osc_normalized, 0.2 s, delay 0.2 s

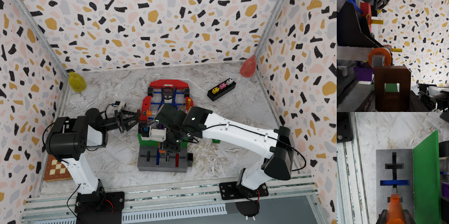R 154 26 182, 5 45 -89, 99 -14 -1, 19. L 322 131 132, 18 -98 -1, 6 1 100, 36. Camera -157 17 910, 54 -3 -84, -8 -100 -2

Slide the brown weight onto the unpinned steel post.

[0.001, -0.001, 0.006, 0.000, 0.000, 0.000, 0.88, 0.020, 0.001, -0.036, 0.000, 0.012, 0.001, 0.46]
